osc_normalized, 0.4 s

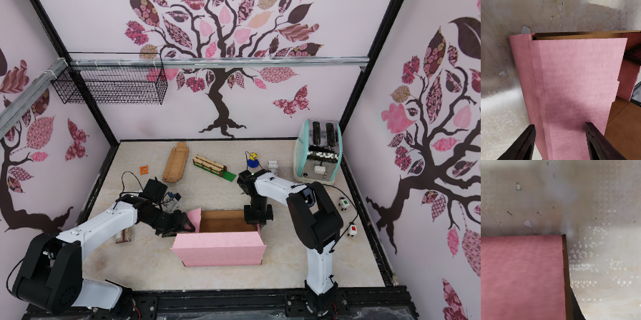R 255 -134 30, -19 -1 -98, 0 -100 1, 9. L 224 124 80, 1 -60 -80, -3 -80 60, 52. Camera -143 -54 879, 65 -2 -76, -3 -100 0

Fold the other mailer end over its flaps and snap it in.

[-0.002, -0.003, 0.000, 0.000, 0.000, 0.000, 1.00, 0.004, -0.037, -0.079, 0.396, 0.004, 0.010, -0.11]
